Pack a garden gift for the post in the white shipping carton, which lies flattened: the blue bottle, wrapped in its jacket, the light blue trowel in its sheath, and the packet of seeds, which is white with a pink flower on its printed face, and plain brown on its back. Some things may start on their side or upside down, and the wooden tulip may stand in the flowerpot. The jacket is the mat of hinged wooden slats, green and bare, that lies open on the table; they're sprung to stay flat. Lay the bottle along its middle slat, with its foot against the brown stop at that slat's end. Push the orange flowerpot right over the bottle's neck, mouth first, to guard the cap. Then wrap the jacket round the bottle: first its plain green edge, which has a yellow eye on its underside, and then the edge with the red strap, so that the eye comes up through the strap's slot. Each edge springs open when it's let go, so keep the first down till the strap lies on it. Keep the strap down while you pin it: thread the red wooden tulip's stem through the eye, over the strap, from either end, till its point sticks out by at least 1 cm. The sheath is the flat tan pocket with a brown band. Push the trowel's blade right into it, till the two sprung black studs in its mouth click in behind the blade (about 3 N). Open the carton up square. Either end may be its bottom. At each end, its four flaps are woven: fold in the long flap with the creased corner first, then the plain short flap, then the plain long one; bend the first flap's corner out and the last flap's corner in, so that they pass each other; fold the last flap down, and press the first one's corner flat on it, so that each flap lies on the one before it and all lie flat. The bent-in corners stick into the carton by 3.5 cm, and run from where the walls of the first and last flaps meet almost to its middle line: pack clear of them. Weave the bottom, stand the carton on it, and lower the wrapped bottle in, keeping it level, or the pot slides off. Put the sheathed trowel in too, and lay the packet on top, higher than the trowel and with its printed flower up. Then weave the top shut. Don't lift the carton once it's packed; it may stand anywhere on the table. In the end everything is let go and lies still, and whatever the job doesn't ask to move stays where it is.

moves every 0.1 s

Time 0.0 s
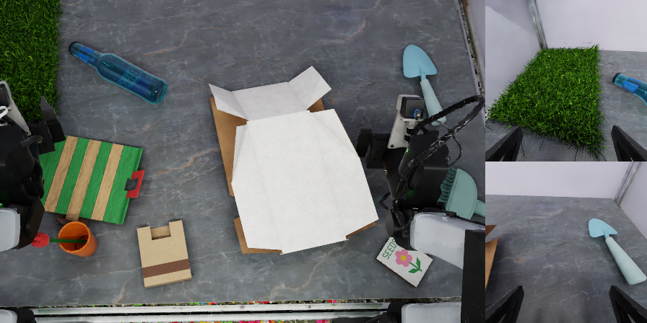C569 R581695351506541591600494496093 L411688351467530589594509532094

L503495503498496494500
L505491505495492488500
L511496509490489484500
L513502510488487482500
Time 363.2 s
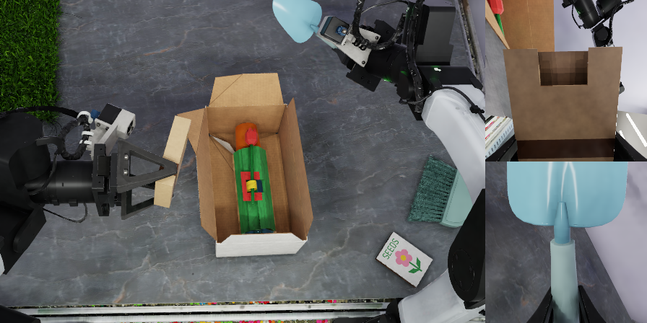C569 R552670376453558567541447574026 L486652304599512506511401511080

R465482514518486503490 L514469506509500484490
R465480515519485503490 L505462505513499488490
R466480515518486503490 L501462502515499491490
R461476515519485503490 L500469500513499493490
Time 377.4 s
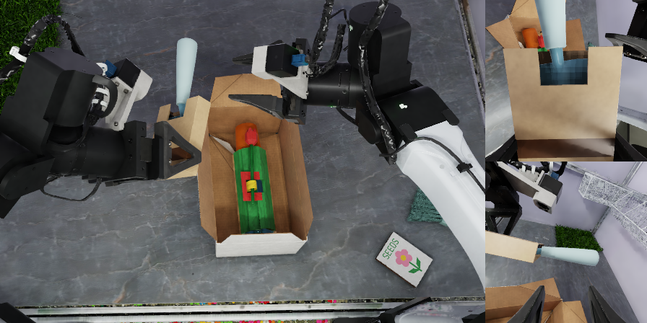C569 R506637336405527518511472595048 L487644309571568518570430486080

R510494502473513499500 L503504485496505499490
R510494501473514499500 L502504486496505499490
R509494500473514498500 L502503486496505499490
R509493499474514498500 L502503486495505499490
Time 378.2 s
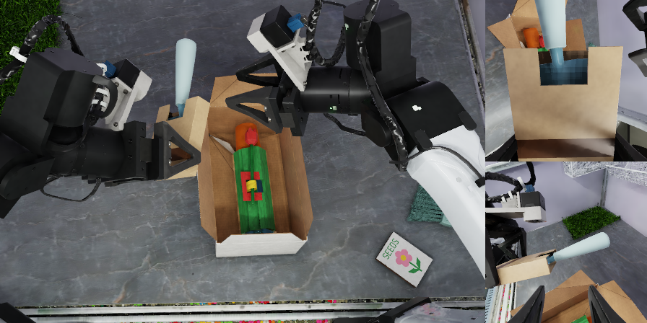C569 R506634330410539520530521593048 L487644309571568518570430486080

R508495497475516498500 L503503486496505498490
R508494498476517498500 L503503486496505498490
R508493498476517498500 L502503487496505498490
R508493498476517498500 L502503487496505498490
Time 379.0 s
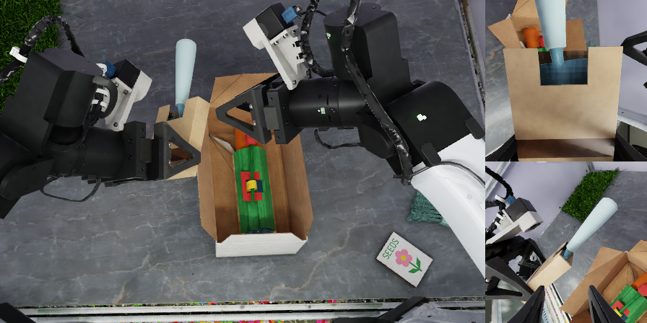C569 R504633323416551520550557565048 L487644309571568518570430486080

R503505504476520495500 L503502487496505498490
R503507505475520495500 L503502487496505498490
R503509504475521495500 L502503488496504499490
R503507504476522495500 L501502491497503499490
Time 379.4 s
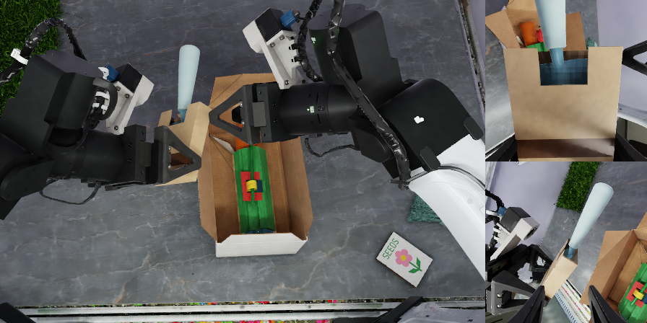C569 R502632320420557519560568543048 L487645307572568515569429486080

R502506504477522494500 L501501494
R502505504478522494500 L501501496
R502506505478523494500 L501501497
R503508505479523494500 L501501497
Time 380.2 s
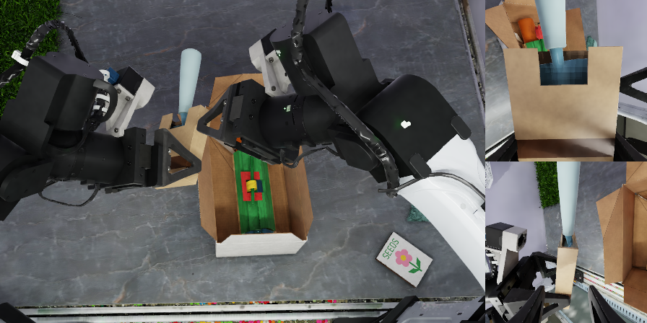C569 R499632314430569519570572494048 L488645306572568514569429487080

R504503509493512497500
R507500512498509499500
R508499513501506499500
R507499512502505499500
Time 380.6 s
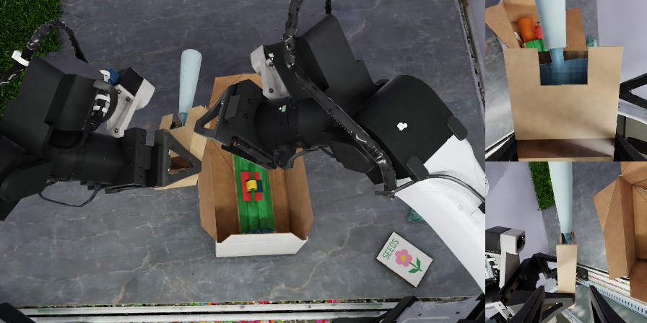C569 R499632313431570519569571487048 L488645306572568513569429487080

R507499512503504499500
R507499512503504499500
R507499512503503499500
R506499512503503499500
R506499512503503499500
R506499512503503499500
R506499512503503499500
R506499512503503499500
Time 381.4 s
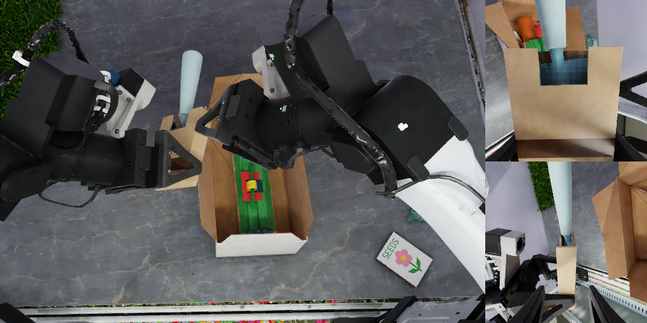C569 R499632314432570520569571486048 L488645306573568513569429486080

R505499511503502500500
R504498509
R503499507
R502499504
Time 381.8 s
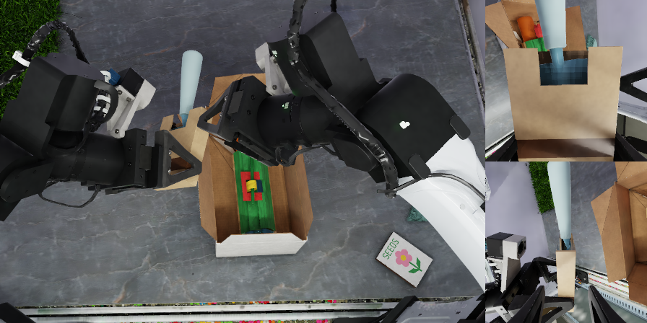C569 R499632315432570522569571486048 L488645306573568513569429486080

R502499504
R502500504
R502500504
R502500504
R502500503
R502500504
R502500503
R502500503
R502500502
R501500502
R501500502
R501500502
R501500502
R502500502
R501500502
hold
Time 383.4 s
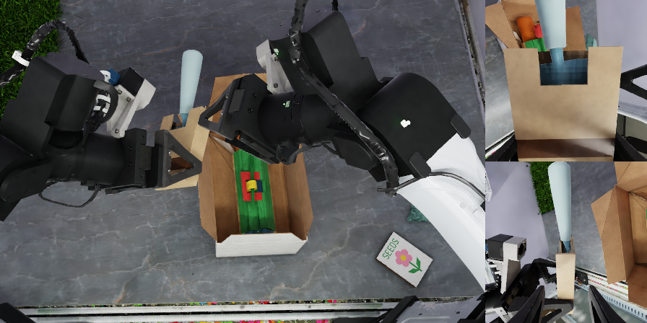C569 R500632316432570522569571487048 L488645306573567513569429486080

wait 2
R493511504500501499500
R486519507499501498500
R482525509
R481521509
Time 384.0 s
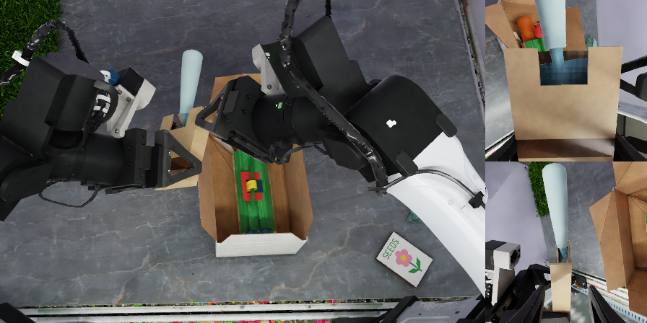C569 R498636318433571523570570487048 L488645306573567513569429486080

R480522508
R481520507
R483518505
R485515505
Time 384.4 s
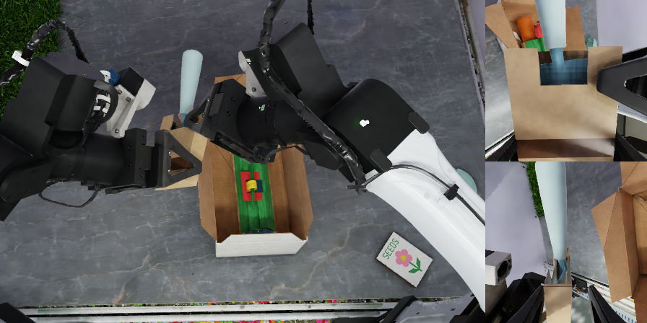C569 R495640319433571524570570487048 L488645306573567513569429486080

R490506502
R495498499499500501500
R496497497499500501460
R496497497499500501460
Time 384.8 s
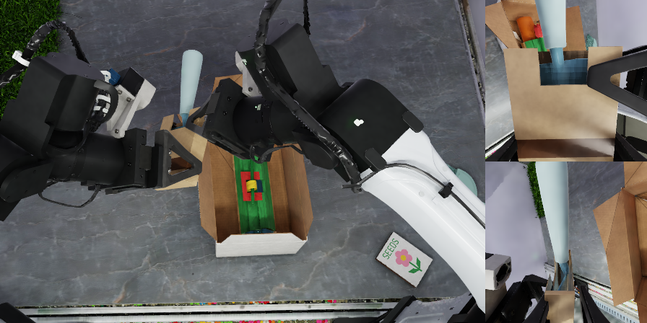C569 R493640320432570524569571487026 L488645305573568513569429486080

R496498497498500501470
R499500498498500499478
R499500498498500499478
R499500497498500499478
R498500497
R499500498
R499500498
R499500498
R498500497
R498500497
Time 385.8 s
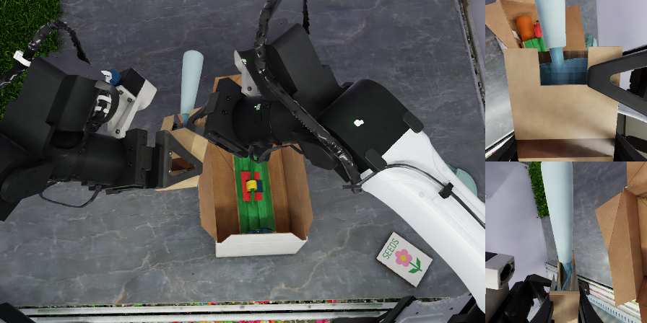C569 R493640320432570524569571487022 L488645305573568513569429486080

R499500498
R498501498
R498501498
R498501498
R498501498
R498501498
R498501498
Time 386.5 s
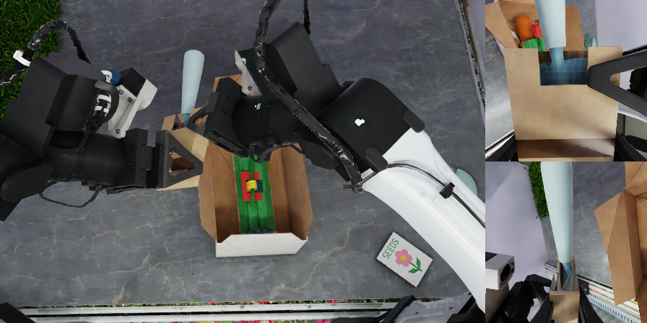C569 R493640320433570524569571487022 L488644305573567512568428486080

R498502498 L499502500
R498502499 L499502500
R498501498 L499502500500500501514
R498502499 L499502500500500501514
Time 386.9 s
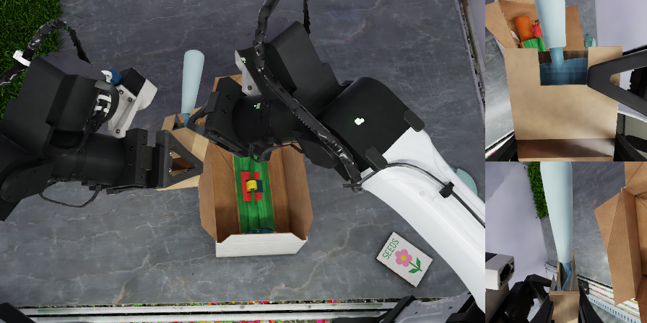C569 R494640319433571524570570486022 L488644305573567512568428486086

R498502499 L499502500500500501513
R497499500 L498502500
R497497500 L498502500
R496496500 L499502500
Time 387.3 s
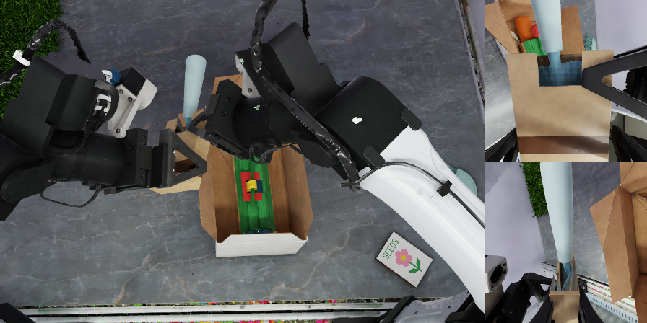C569 R494641319434572523571569485022 L488644305573567513568428486093

R496496501 L490490496501501500500
R496496501 L480480492
R496496501 L474473488501501499500
R496496501 L475490497502503507495
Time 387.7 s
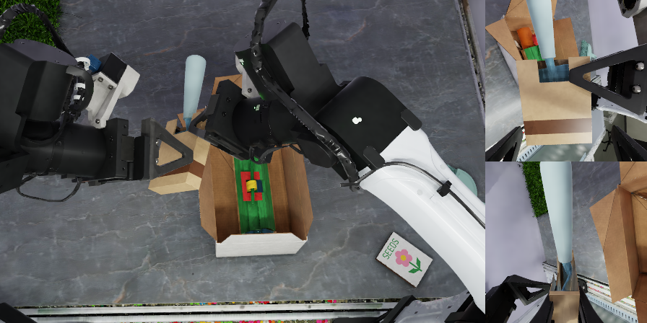C569 R494641319434572523571569485022 L484638307574565517567428483093

R496496501 L480511506502505516495
R496496501 L482527521503506521491
R496496501 L481536533505506524493
R496496501 L480532529505505520500
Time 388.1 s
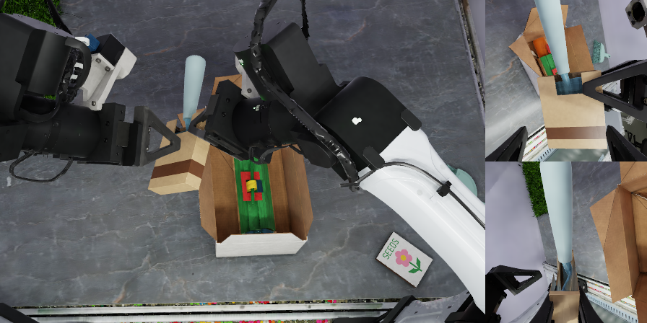C569 R494641319434572522571569485022 L480639314565573519575440474082

R501500501501498498490 L480526530507506517493
R506505502501496493490 L481521533508506515494
R510509501501494488490 L481521539509506515500
R513512500500495488490 L485521532506505513500
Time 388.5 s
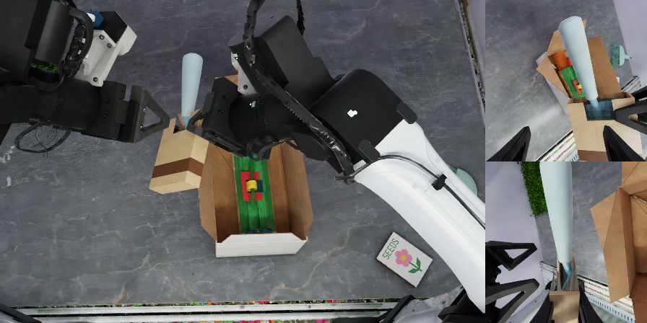C569 R493641319436574522573567488022 L476642323558578523580450466076

R517515498499494486490 L484521532506505513494
R519517496499493484490 L484519536508505513494
R520517496499492483490 L483519543509505514500
R519516496499494485490 L485519535507504512500
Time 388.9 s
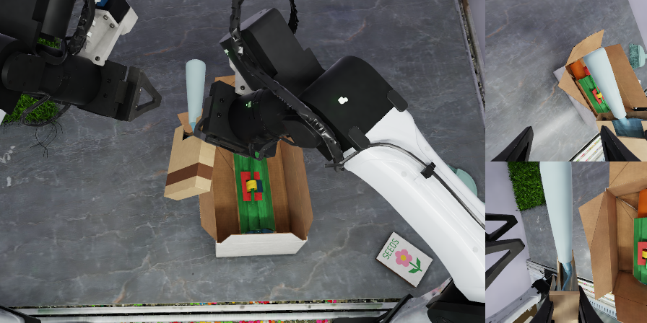C569 R496644319445582517582557493022 L472647336551582528583464457071

R520517493498493484490 L484521535507505514495
R520517490498491482490 L483521536508505515495
R518516490498490482490 L483520537509505515500
R523519490498489479490 L486527530508507518500
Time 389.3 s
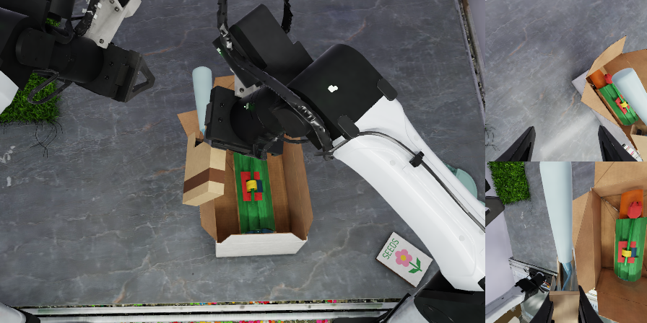C569 R499647318453587514588547498022 L469650345544583533584476451066

R527521488497488477490 L489532521508509521500
R529529486496488475490 L492520511506507516500
R531536484494489474490 L493509503503503509500
R523532487498493481490 L495508498499501505500
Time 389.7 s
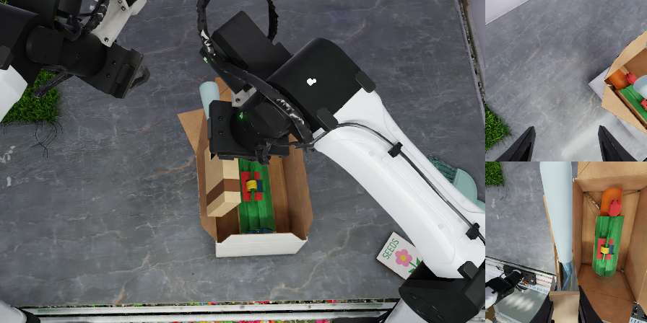C569 R504653316470595509595529507022 L466653350535585539582491444066

R515526492501497488490 L496508497498500504500
R510526494502499491490 L497508497497500503500
R507522497503500494490 L497508497497500503500
R506524498502500494490 L497508497497500503500
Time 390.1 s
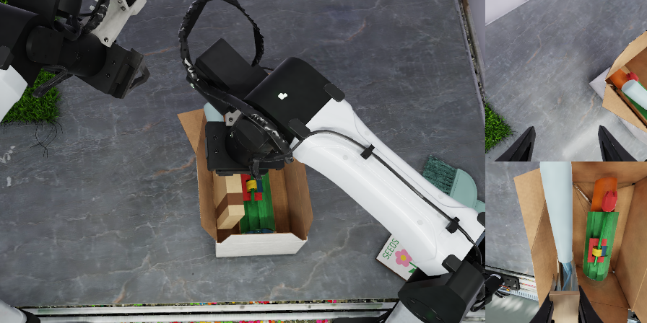C569 R505664315480598507598519510022 L466653350535585539582492444066

R506526498501501493490 L497508497497500503500
R506525498500501493490 L497508496497500503500
R506519498500501494490 L497508496497500503500
R507519497500501493490 L497508497497499502500
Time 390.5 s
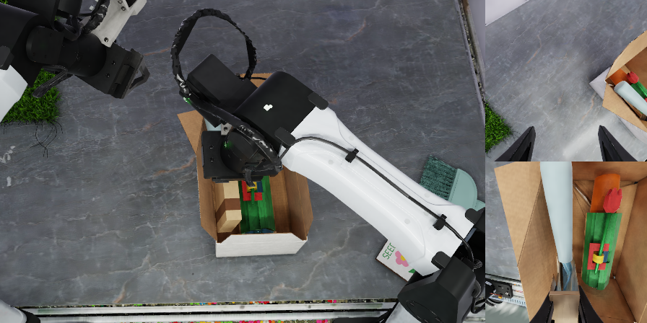C569 R504669315483598509598516510022 L466653350535585539582492444066

R507520497499501493490 L497508497497499502500
R508522496499501493490 L497508497497499502500
R508521495498501493490 L497508496497499502500
R508518495498500494490 L497508496497499502500
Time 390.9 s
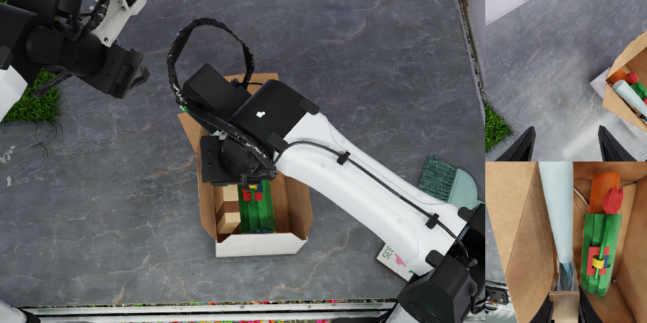C569 R504673315485598510599514509022 L466653350535585539582492444066

R508511495498500495490 L497508497497500502500
R508506495497500496490 L497508496497500502500
R508502494497500497490 L497508496497500502500
R509500494497499498490 L498508496497500502500
R509500494497499498490 L498508496497500502500
R509500494497499497490 L497508496497499502500
R509500494498499497490 L497508496497499502500
R509500494498499497490 L497508497497500502500
R509500494498499497490 L497508496497500502500
R509500494497499497490 L498508496497500502500
R509500494497499497490 L498508496497500502500
R509500494497499497490 L497508496497499502500
R509500494497499497490 L497508496497499502500
R509500494498499497490 L498508496497500502500
R509500494498499497490 L498508496497500502500
R509500494498499497490 L498508496497500502500
R509500494497499497490 L498508496497500502500
R508503493497499497490 L498508496497500502500
R507506493497499498490 L498508496497500502500
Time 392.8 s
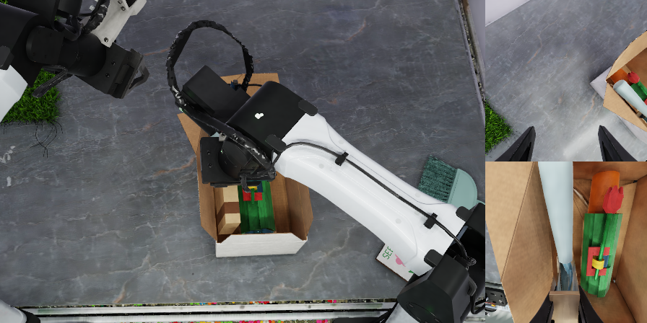C569 R505673315486598510599513509022 L466653350534585539582493444066

R507506493498500498490 L498508496497500502500
R507508493498500497490 L498507497497500502500
R506509493 L499505498
R505507493 L500504499
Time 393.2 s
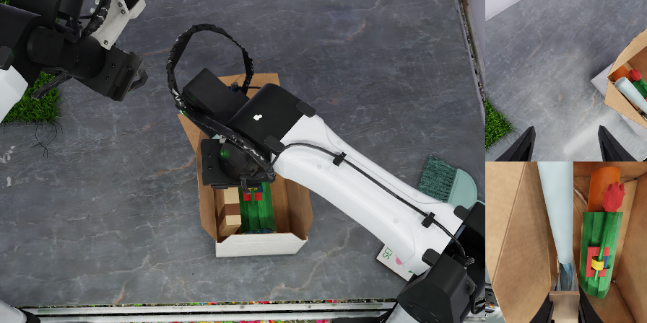C569 R505675314487599509599512509022 L465654349533587538583493444066

R505506493 L500503500
R505503493 L501503500
R505502494 L501503500
R505502494 L501502501
R505502494 L501503501
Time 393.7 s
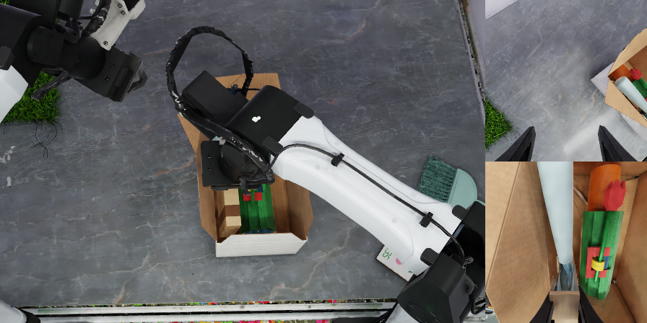C569 R505676314487599509599512509022 L465654349533587537583493444066

R505502494 L501502501
R505502494 L501502501
R504500494 L501502501
R503498496 L501502501
